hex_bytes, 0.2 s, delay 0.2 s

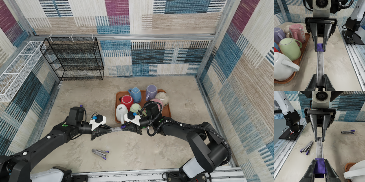R -79 726 347, -95 28 -11, -11 2 99, 17. L -158 731 337, 91 40 10, 13 -4 -99, 16. Camera 883, -1 77 64, 100 2 0

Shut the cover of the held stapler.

7EC7F580F7F97F280FB088257FF80780282183EFFF
